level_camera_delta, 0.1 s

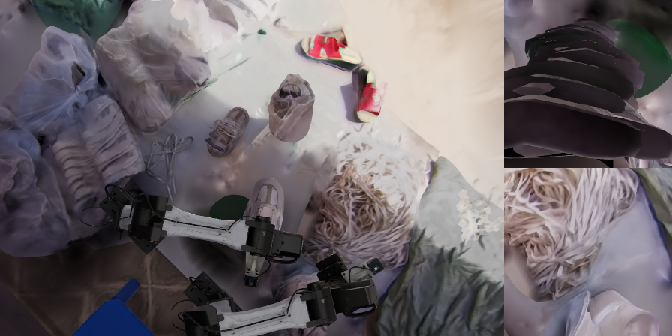R 243 1215 -61, 40 88 25, 52 0 -85, 94. L 15 1279 29, -1 100 0, -98 -1 18, 94. Camera 1647, 0 98 18, 100 0 0

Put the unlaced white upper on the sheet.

R500500500500500500501 L502514502499499499501
